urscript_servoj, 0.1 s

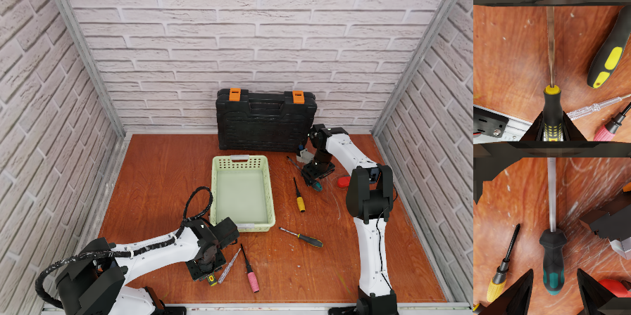R joints 3 138 121 -73 1 -24, 465 -242 29, -1 -1 -100, 53 -85 0, 61. L joints -52 78 43 -55 -1 -81, 125 149 37, -1 1 -100, 49 -87 -2, 25. Camera -129 64 891, 64 0 -77, -1 -100 0
servoj([0.0605, 2.4130, 2.1178, -1.2741, 0.0100, -0.4228]) # right
rq_move(85) # right
servoj([-0.9058, 1.3597, 0.7551, -0.9640, -0.0110, -1.4160]) # left
rq_move(186) # left

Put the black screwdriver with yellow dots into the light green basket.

servoj([0.0629, 2.4155, 2.0658, -1.2237, 0.0101, -0.4254]) # right
rq_move(87) # right
servoj([-0.8967, 1.3204, 0.9142, -1.1438, -0.0315, -1.3739]) # left
rq_move(255) # left
